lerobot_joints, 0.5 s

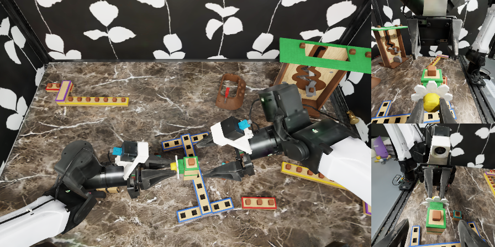R joints 27 77 56 -29 -64 -47, 206 -33 242, -15 93 -32, 99 15 -1, 65. L joints -27 70 18 47 56 4, 201 46 202, 13 -99 -5, -99 -13 2, 20. Camera 1 5 712, 53 1 -85, 0 -100 -1
{"right_j1.pos": 26.6, "right_j2.pos": 76.7, "right_j3.pos": 55.9, "right_j4.pos": -29.0, "right_j5.pos": -64.3, "right_j6.pos": -46.7, "right_grip.pos": 70, "left_j1.pos": -26.7, "left_j2.pos": 70.4, "left_j3.pos": 17.8, "left_j4.pos": 47.3, "left_j5.pos": 55.7, "left_j6.pos": 3.5, "left_grip.pos": 22}

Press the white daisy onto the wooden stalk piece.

{"right_j1.pos": 24.4, "right_j2.pos": 76.4, "right_j3.pos": 57.0, "right_j4.pos": -35.8, "right_j5.pos": -62.2, "right_j6.pos": -50.6, "right_grip.pos": 71, "left_j1.pos": -27.1, "left_j2.pos": 58.7, "left_j3.pos": 19.2, "left_j4.pos": 24.8, "left_j5.pos": 49.8, "left_j6.pos": 5.7, "left_grip.pos": 0}
